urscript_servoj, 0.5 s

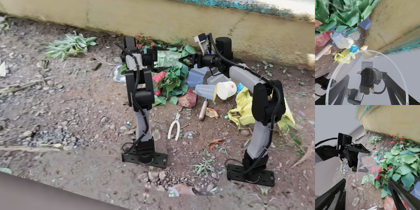R joints 29 101 83 -4 -45 15, 381 116 282, 23 94 -26, 80 -33 -50, 91. L joints 21 95 74 -33 76 -72, 395 204 258, 49 -85 -20, 56 12 82, 76. Camera -579 71 1094, 63 11 -77, 18 -98 0
servoj([0.5074, 1.7646, 1.4409, -0.0655, -0.7825, 0.2614]) # right
rq_move(1) # right
servoj([0.3627, 1.6507, 1.2976, -0.5673, 1.3208, -1.2513]) # left
rq_move(44) # left

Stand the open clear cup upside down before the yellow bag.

servoj([0.5345, 1.8133, 1.4830, -0.0601, -0.7644, 0.2700]) # right
rq_move(15) # right
rq_move(50) # left
